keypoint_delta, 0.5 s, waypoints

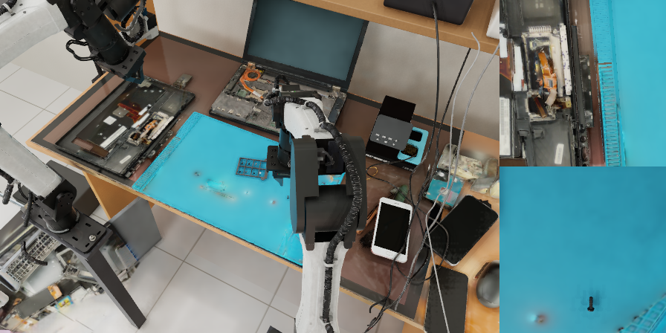R 87 744 535, 0 100 3, 100 0 -8, 21. L -250 565 689, 18 93 31, 84 2 -54, 17. Camera 809, 0 79 61, 100 0 0

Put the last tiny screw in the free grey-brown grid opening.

R503506499496501493505501491 L500500500504500497496500502
